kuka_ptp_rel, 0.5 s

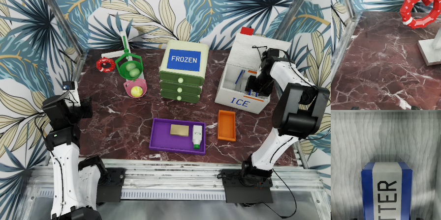R joints -12 105 81 -53 2 7, 381 -390 93, 18 -7 -98, -33 -95 1, 51. L joints 22 37 32 -24 14 8, 266 363 210, 87 8 -48, 8 -100 -2, 44. Camera -127 11 844, 48 3 -88, 1 -100 -2

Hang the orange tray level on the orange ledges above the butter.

R: PTP_REL {A1 3.21, A2 -8.86, A3 4.15, A4 -7.35, A5 1.15, A6 2.89}
R: GRIP(49.9)
L: GRIP(45.3)
